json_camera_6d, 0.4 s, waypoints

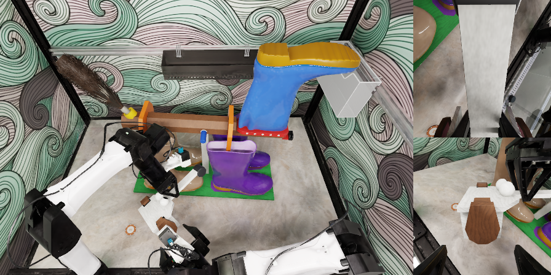R -88 285 658, -55 -24 80, 71 -64 29, 81. L -106 174 752, 47 71 53, 55 23 -80, 30. Camera 888, -1 -64 -77
{"right": {"position": [-0.088, 0.285, 0.658], "rotation": [-0.445, -0.726, -0.524, 0.708, -0.644, 0.290], "gripper": 0.081}, "left": {"position": [-0.106, 0.174, 0.752], "rotation": [0.690, -0.668, 0.278, 0.550, 0.235, -0.801], "gripper": 0.030}}

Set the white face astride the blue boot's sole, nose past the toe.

{"right": {"position": [-0.119, 0.273, 0.704], "rotation": [-0.455, -0.723, -0.520, 0.699, -0.652, 0.294], "gripper": 0.082}, "left": {"position": [-0.106, 0.174, 0.752], "rotation": [0.690, -0.668, 0.278, 0.551, 0.236, -0.800], "gripper": 0.000}}
